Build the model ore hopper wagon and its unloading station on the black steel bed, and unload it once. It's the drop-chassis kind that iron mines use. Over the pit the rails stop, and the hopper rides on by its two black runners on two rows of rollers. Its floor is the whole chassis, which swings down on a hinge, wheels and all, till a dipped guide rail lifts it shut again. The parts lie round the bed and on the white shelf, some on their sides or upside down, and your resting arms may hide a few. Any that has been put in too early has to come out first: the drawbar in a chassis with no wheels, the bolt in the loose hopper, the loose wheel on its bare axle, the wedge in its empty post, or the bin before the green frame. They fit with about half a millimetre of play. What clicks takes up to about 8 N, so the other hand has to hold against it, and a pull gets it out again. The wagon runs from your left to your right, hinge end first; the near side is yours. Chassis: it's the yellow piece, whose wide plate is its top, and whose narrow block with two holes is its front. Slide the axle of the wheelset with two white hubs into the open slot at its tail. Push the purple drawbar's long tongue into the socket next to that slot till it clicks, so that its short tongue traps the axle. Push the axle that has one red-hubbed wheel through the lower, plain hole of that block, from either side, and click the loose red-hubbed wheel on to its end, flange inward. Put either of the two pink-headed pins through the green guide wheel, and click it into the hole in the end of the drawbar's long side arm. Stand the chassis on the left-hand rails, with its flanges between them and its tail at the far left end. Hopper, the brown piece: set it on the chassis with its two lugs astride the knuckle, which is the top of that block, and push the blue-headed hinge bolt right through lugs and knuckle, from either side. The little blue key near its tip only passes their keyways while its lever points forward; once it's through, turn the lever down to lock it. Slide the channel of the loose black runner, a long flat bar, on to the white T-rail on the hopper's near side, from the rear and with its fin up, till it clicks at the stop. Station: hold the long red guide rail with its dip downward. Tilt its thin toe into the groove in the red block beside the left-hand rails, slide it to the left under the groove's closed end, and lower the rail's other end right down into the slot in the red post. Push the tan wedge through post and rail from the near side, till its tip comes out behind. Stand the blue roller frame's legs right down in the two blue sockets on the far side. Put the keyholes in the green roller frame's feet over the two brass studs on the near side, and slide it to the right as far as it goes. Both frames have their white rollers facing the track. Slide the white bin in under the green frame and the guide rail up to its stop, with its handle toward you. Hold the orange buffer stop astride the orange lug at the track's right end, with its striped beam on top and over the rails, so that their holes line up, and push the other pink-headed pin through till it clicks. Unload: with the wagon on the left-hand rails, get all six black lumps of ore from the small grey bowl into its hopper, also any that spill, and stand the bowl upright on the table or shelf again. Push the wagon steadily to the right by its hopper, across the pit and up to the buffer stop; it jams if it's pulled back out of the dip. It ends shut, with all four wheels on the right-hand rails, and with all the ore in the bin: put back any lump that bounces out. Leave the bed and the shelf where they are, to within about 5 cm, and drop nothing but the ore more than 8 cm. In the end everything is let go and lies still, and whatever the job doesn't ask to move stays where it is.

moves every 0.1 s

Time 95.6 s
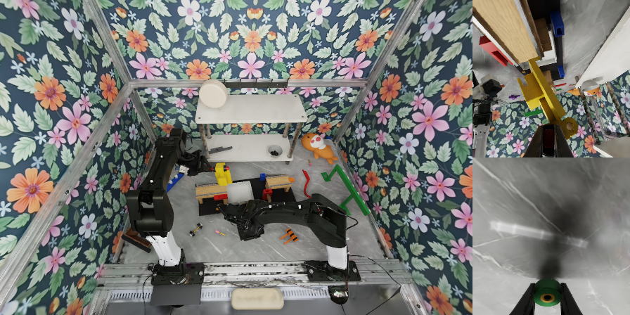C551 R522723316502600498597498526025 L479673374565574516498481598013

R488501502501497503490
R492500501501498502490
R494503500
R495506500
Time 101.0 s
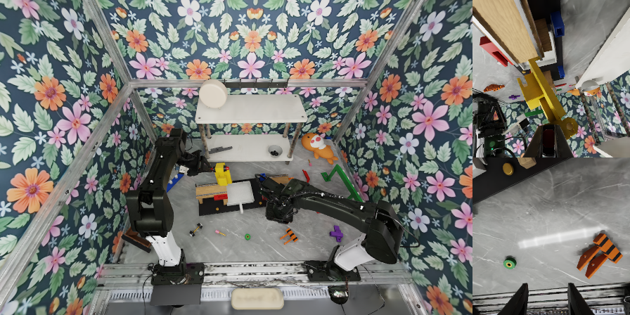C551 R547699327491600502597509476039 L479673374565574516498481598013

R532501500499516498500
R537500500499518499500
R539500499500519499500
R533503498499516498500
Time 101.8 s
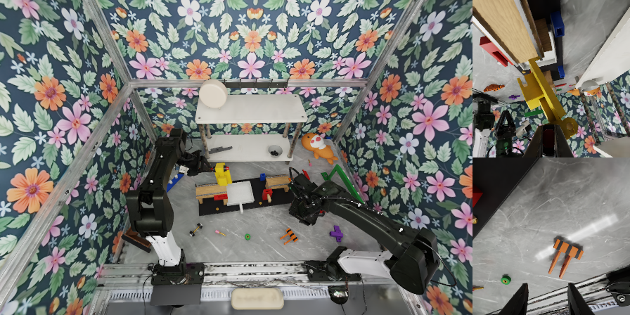C551 R570694327488599509581515443039 L479673374565574516498481598013

R543506489501525499500
R541508487500525498500
R540511487500525498500
R538512487500525498500
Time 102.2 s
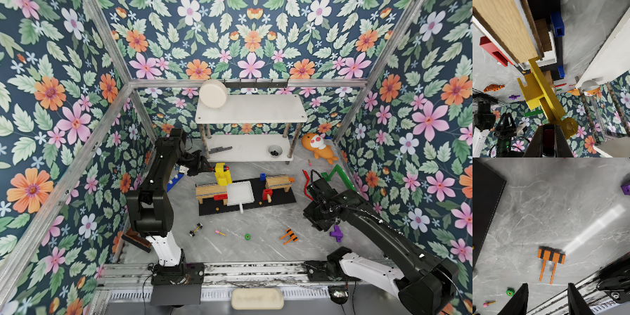C551 R582694324489598515564518425039 L479673374565574516498481598013

R537515488499525498500
R535517489498525498500
R532519493496524498500
R528520495495522498500
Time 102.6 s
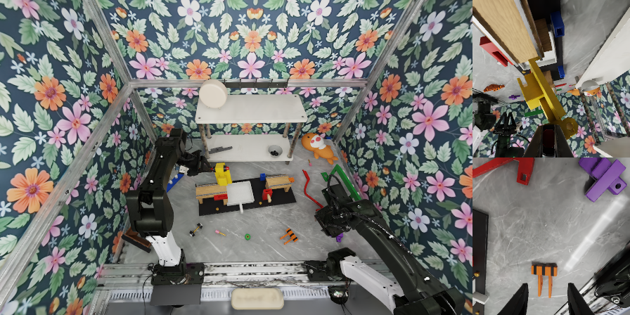C551 R593697321493598518543520412039 L479673374565574516498481598013

R521519498495517498500
R515516499496513499500
R512514502497511499500
R512514503497510499500
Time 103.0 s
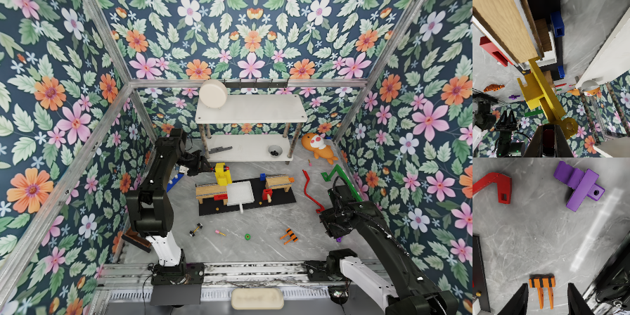C551 R598700320496599516530517406039 L479673374565574516498481598013

R510514503497509499500
R509515503497509500500
R509514503497508500500
R509514503497508500500
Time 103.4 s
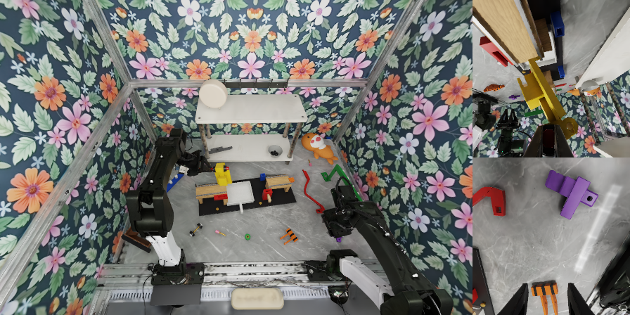C551 R601702321497599515523515404039 L479673374565574516498481598013

R508514502496508500500
R507514502496507500500
R508514501496508500500
R508514501497508500500
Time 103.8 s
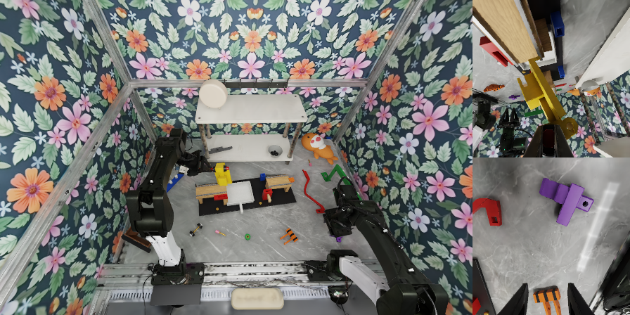C551 R603703321498599513517513402039 L479673374565574516498481598013

R508514501497508500500
R508514501497508501500
R508514501496508501500
R508514501496508501500
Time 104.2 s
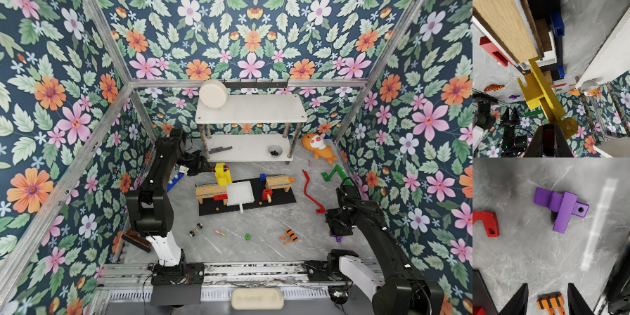C551 R606705322498599512510512401039 L479673374565574516498481598013

R507514500496507501500
R507514500497507501500
R508514499497508500500
R508514499497508500500
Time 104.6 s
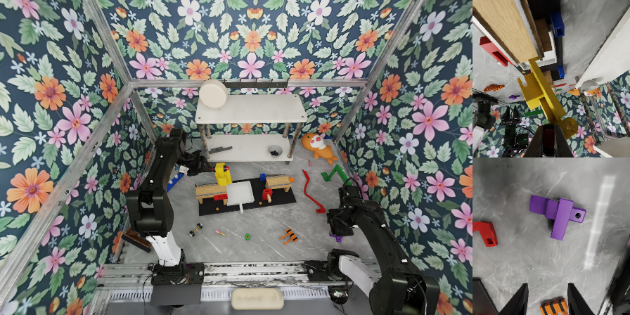C551 R608707322498599510504510401039 L479673374565574516498481598013

R508514498496508501500
R508514498496508501500
R508515497496508501500
R507515497496507501500
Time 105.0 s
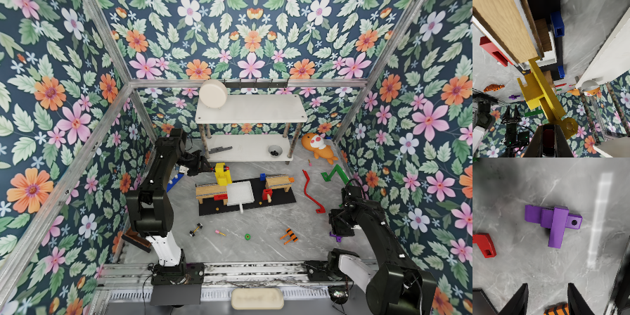C551 R610709322498600509497509400039 L479673374565574516498481598013

R507514497496508501500
R507514497496508501500
R507514496497508501500
R507514495497508501500
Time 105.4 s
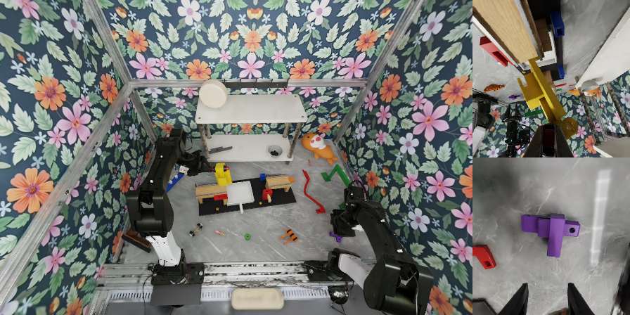C551 R613711322498600507490507401039 L479673374565574516498481598013

R507514495496508501500
R507514495496508501500
R505513496496506501500
R503511496497504501500
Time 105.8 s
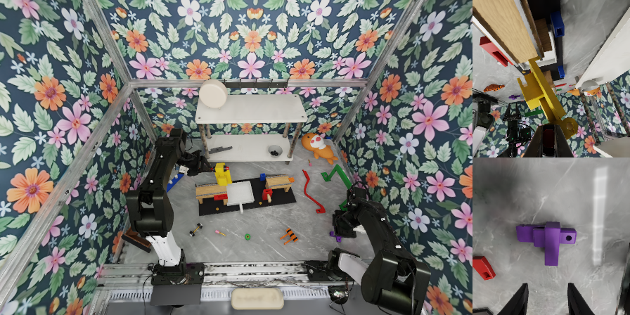C551 R614712321498600506485506401039 L479673374565574516498481598013

R501510497497503501500
R500509497498503501500
R500509496498502501500
R500509496497502501500
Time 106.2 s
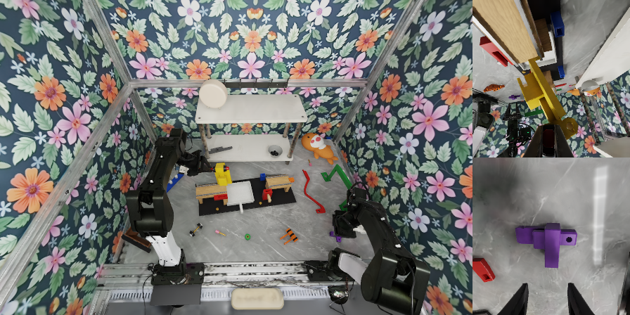C551 R615713321498600506484505401039 L479673374565574516498481598013

R500507496497502501500
R500504499
hold
hold
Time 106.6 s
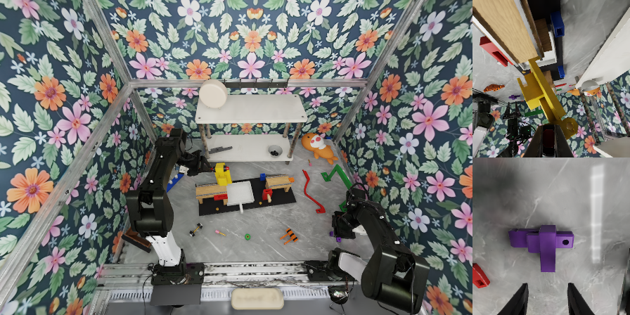C551 R615714321497600504483503402039 L479673374565574516498481598013

hold
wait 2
R500502499
R500504500
R500505500
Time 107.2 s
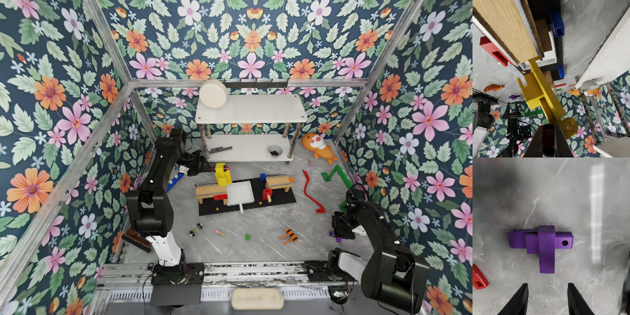C551 R614715320497600503483503402039 L479673374565574516498481598013

R501506501
R501506502
R501506502
R500506503501500499500
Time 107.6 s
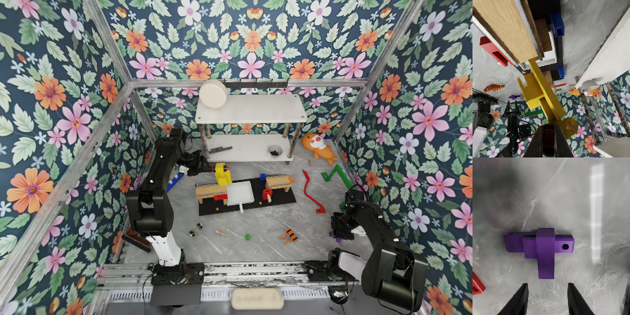C551 R615717320497600503482503402039 L479673374565574516498481598013

R500506503502499499500
R500506503
R501506503
R500506503
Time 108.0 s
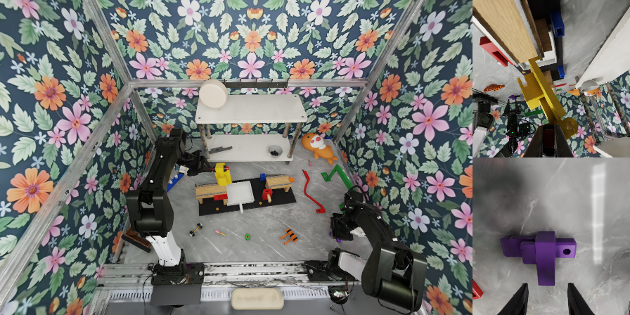C551 R615719320497600504482504402039 L479673374565574516498481598013

R500506503
R500506503
R500506503
R500506503
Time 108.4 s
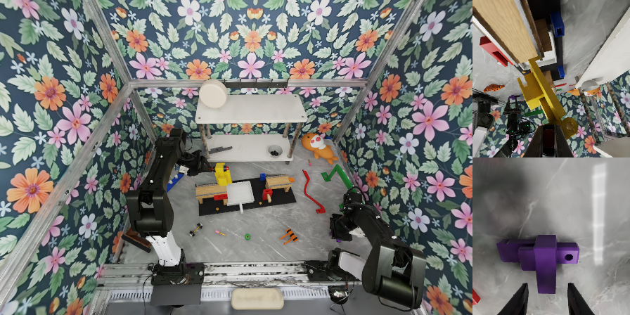C551 R615721321497600504482504402039 L479673374565574516498481598013

R500506502
R500506503
R500506503
R500506502
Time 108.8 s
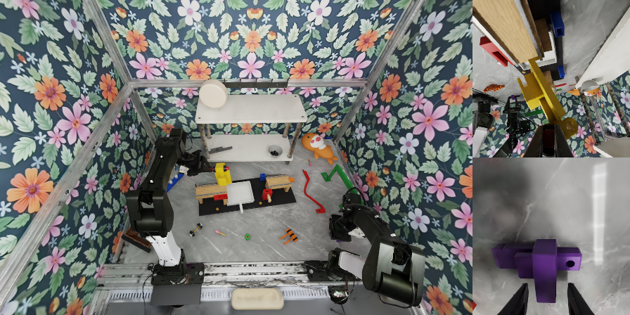C551 R615723321497600504482504402039 L479673374565574516498481598013

R499506501
R499505501
R499503502
R500501502
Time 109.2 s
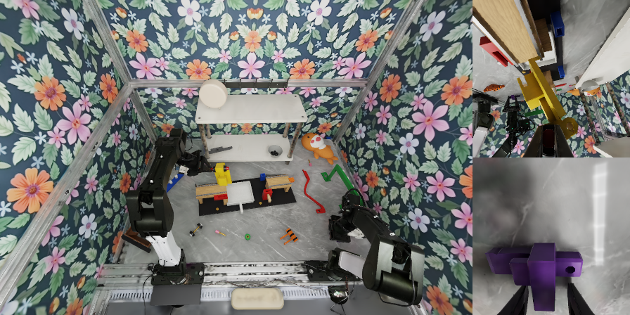C551 R615725320498600505482504402039 L479673374565574516498481598013

R500500502
hold
hold
R499500501499499500461
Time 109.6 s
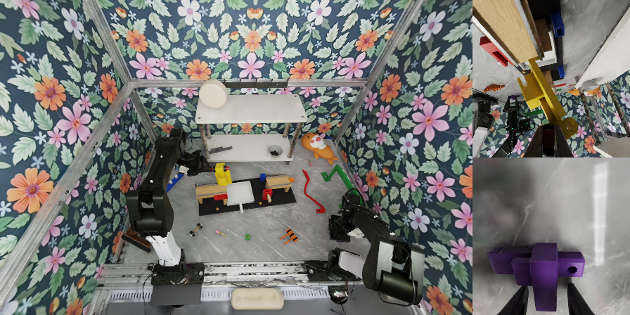C551 R615725321498600505482504402028 L479673374565574516498481598013

R500500501499499500461
R500499501499500500484
R500499501500500500484
R500499501500500500484
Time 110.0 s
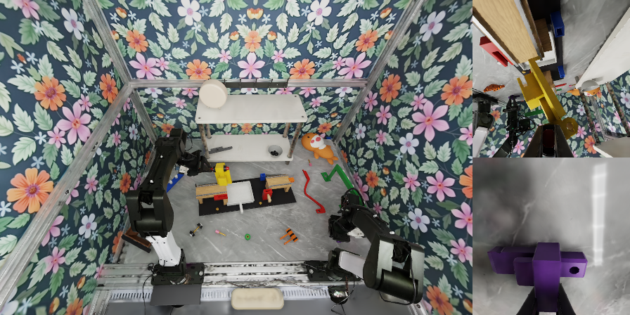C551 R614725321498600504482503402017 L479673374565574516498481598013

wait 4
R496485487494500502490
R492472474488500505490
R491457472487500505490
R492449474488500505490
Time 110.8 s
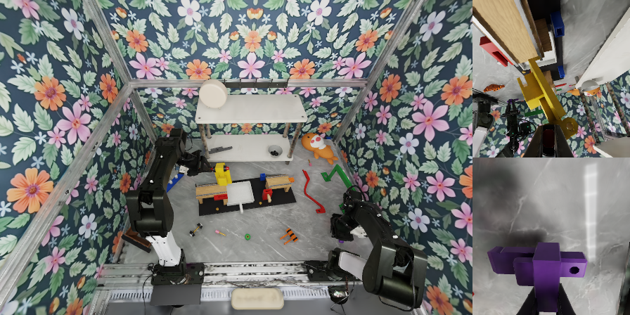C551 R614716318496600498482497402017 L479673374565574516498481598013

R493446477490499504490
R494445480491498504490
R495445486495493503490
R496445492498489502490
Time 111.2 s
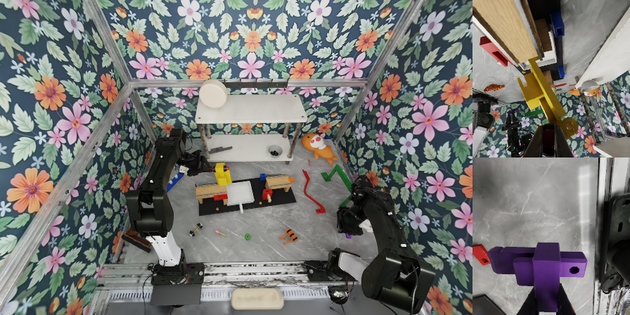C551 R613699318495600496485495401017 L479673374565574516498481598013

R494455495500483501490
R492465496500478501490
R491479497499474501490
R492486501500473501490
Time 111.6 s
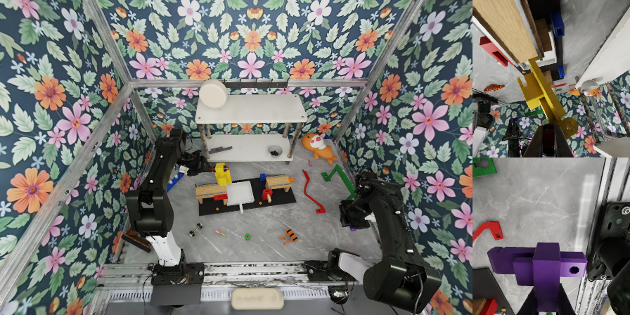C551 R612688320496600498505498400017 L479673374565574516498481598013

R493492507502472500490
R494495511504472499490
R494496516506471499490
R495495520507472498490
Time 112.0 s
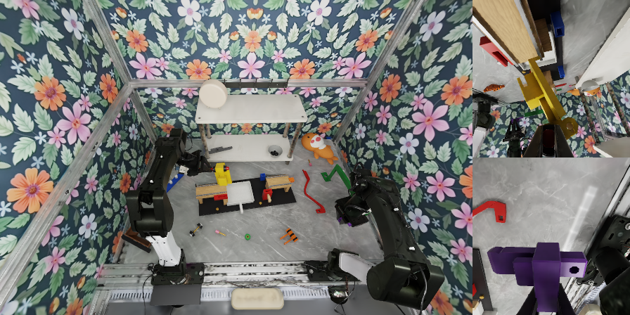C551 R609687322496600498532500405017 L479673374565574516498481598013

R495495519507472498490
R494495516506472498490
R493496513504472498490
R493496511503472498490
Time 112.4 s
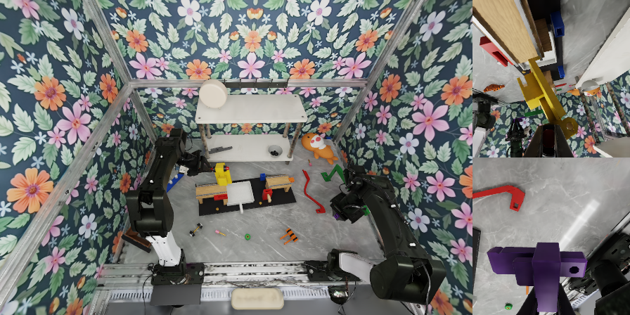C551 R606687326496600500556502417017 L479673374565574516498481598013

R493496511503472498490
R493495510504473499490
R492495510504473499490
R492495510504472499490
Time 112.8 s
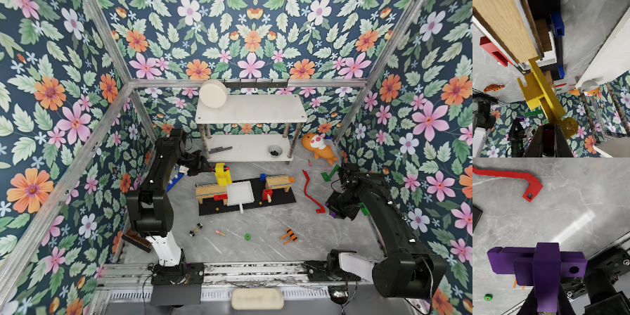C551 R603687328497600500575502434017 L479673374565574516498481598013

R491495510503472499490
R491495510503472499490
R490496509503472499490
R490496508503472499490
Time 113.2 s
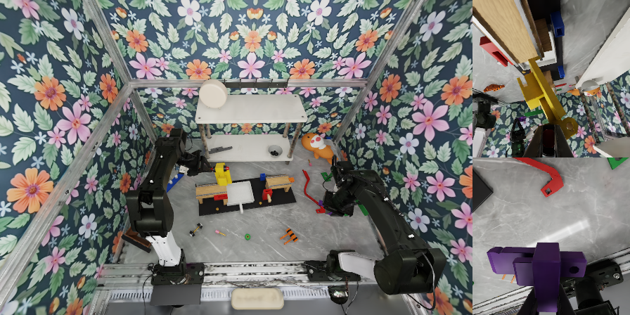C551 R599687329497600499590502457017 L479673374565574516498481598013

R490496508503472499490
R490495509504473499490
R489495509504473499490
R489496508504472499490
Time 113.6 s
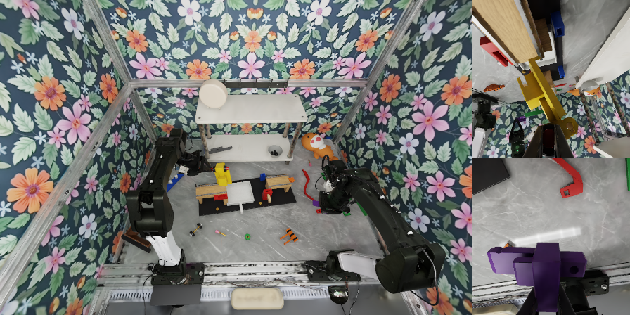C551 R596686330498600499598502482017 L479673374565574516498481598013

R489496508503472499490
R489496508503472500490
R488496508503473500490
R488496507504473500490
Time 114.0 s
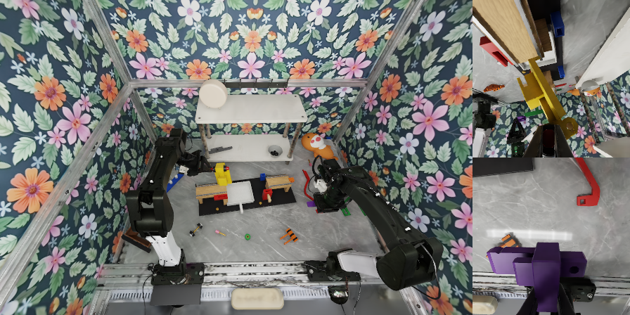C551 R592686331498600498600502509017 L479673374565574516498481598013

R487496507503472500490
R487495507503472500490
R487496507503472500490
R486496506503473500490
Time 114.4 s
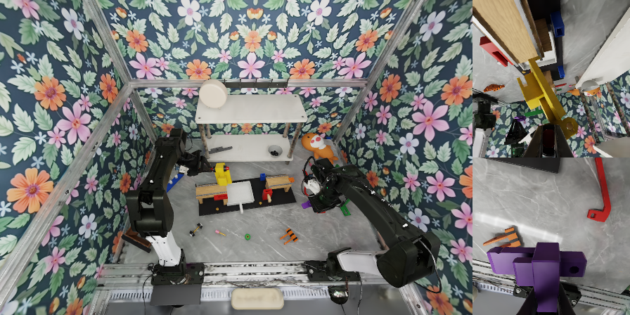C551 R588686332500600499594501535017 L479673374565574516498481598013

R486496505503473501490
R486496505503473501490
R486496505503472501490
R485496504503472501490
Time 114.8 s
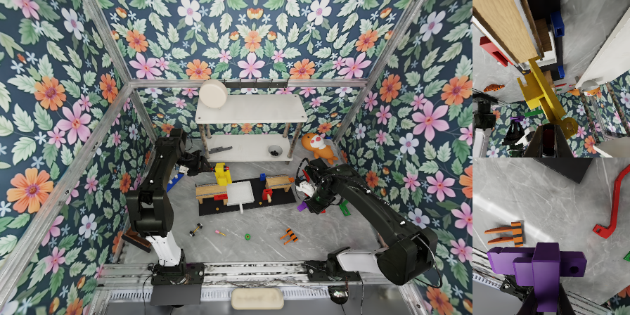C551 R584686332500600499581501558017 L479673374565574516498481598013

R485496504503472501490
R485496504503472500490
R485496504503472500490
R485496503502472500490
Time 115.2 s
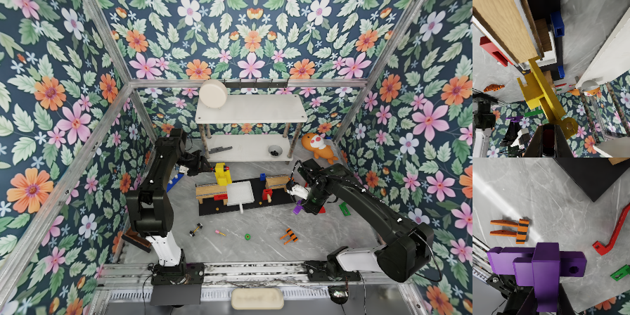C551 R579686332501600499563500578017 L479673374565574516498481598013

R486497502502473501490
R486497502502473501490
R485497501502473501490
R484496501502472501490
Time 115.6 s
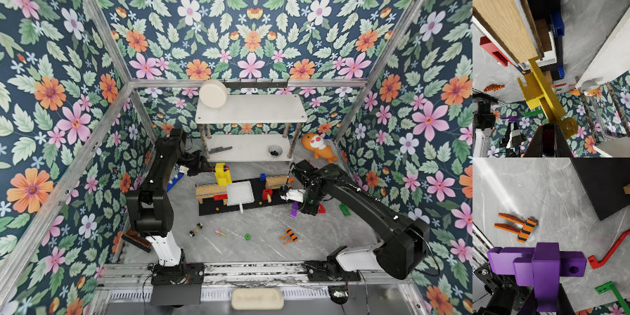C551 R575686331501600499541500591017 L479673374565574516498481598013

R484496501502472501490
R485497501502472501490
R485497500502472501490
R485497499502472501490
